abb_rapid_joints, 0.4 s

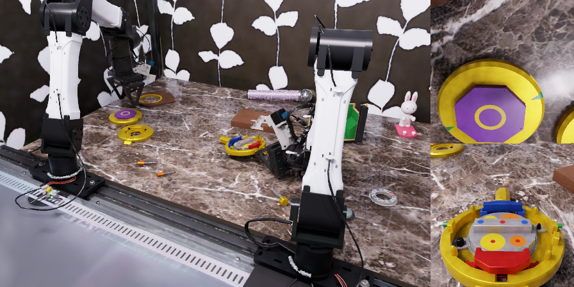R joints 15 113 24 59 -52 -24, 298 -89 36, 32 90 -30, 94 -34 0, 35. L joints 17 110 85 -62 1 38, 352 408 70, 1 0 -100, -35 -94 0, 81. Camera -500 -400 527, 76 44 -48, 49 -87 -1
T_ROB_R: MoveAbsJ [14.8,112.6,24.0,59.4,-52.1,-23.9], vmax, fine, tool0;
T_ROB_R: g_MoveTo 34.6;
T_ROB_L: MoveAbsJ [17.4,110.3,84.5,-62.2,0.8,37.5], vmax, fine, tool0;
T_ROB_L: g_MoveTo 80.8;

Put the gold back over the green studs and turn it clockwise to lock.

T_ROB_R: g_MoveTo 19.8;
T_ROB_L: MoveAbsJ [19.6,111.5,86.1,-62.8,0.3,39.9], vmax, fine, tool0;
T_ROB_L: g_MoveTo 81.8;
